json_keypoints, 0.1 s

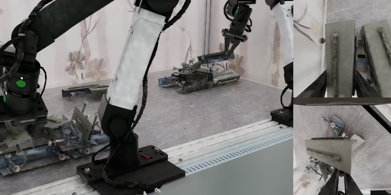R 421 -406 124, 18 24 -95, -77 -57 -29, 13. L 139 499 87, 46 8 -88, 3 -100 -7, 56. Camera -628 649 401, 80 -51 -30, -54 -84 0
{"right": {"points": [399.8, -435.7, 238.8, 433.5, -397.1, 129.1, 408.3, -415.6, 119.7]}, "left": {"points": [83.5, 489.8, 192.8, 140.3, 461.0, 84.2, 137.7, 536.8, 89.4]}}

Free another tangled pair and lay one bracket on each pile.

{"right": {"points": [394.2, -433.4, 214.9, 413.9, -391.3, 103.8, 397.8, -402.4, 98.6]}, "left": {"points": [81.7, 490.2, 178.6, 139.1, 480.8, 72.1, 137.6, 516.2, 74.1]}}
